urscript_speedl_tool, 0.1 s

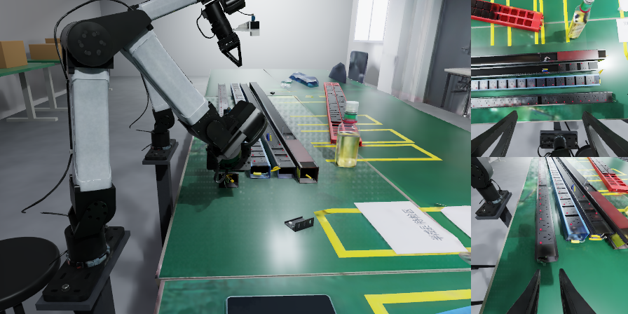R -12 315 817, 2 52 86, 100 0 -2, 29. L 11 93 1182, 46 89 1, -1 1 -100, 95. Camera 407, 0 34 94, 100 0 0

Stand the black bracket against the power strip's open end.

speedl(in_tool([0.000, 0.000, 0.000, 0.01, -0.01, -0.02]), a=5) # right
rq_move(174) # right
speedl(in_tool([0.000, 0.000, 0.000, 0.00, 0.00, 0.00]), a=5) # left
rq_move(0) # left
